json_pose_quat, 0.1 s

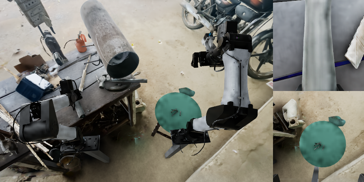R 274 -354 301, 45 2 -89, -1 -100 -3, 95. L 299 380 31, 55 25 -79, 43 -90 1, 37. Camera -194 -8 848, 52 -2 -85, -7 -100 -2
{"right": {"position": [0.274, -0.354, 0.301], "rotation": [0.014, -0.973, 0.008, -0.229], "gripper": 0.095}, "left": {"position": [0.299, 0.380, 0.031], "rotation": [0.065, -0.923, -0.211, -0.314], "gripper": 0.037}}

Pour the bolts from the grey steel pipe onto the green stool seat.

{"left": {"position": [0.303, 0.382, 0.018], "rotation": [0.073, -0.923, -0.204, -0.317], "gripper": 0.000}}
